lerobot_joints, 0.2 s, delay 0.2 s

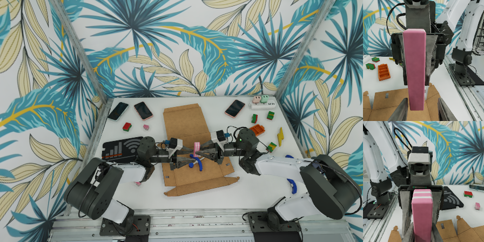R joints 32 82 31 50 -58 -2, 223 0 230, 0 100 0, 100 0 0, 17. L joints -27 85 24 60 64 1, 216 26 198, -2 -100 -1, -100 2 2, 36. Camera -128 65 859, 62 0 -78, -2 -100 -2
{"right_j1.pos": 32.3, "right_j2.pos": 82.2, "right_j3.pos": 31.3, "right_j4.pos": 50.1, "right_j5.pos": -58.0, "right_j6.pos": -2.2, "right_grip.pos": 18, "left_j1.pos": -27.1, "left_j2.pos": 85.4, "left_j3.pos": 24.2, "left_j4.pos": 60.1, "left_j5.pos": 63.9, "left_j6.pos": 0.9, "left_grip.pos": 39}

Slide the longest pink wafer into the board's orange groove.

{"right_j1.pos": 32.3, "right_j2.pos": 82.2, "right_j3.pos": 31.3, "right_j4.pos": 50.1, "right_j5.pos": -58.0, "right_j6.pos": -2.2, "right_grip.pos": 1, "left_j1.pos": -27.5, "left_j2.pos": 85.7, "left_j3.pos": 25.6, "left_j4.pos": 60.0, "left_j5.pos": 62.2, "left_j6.pos": 1.4, "left_grip.pos": 38}
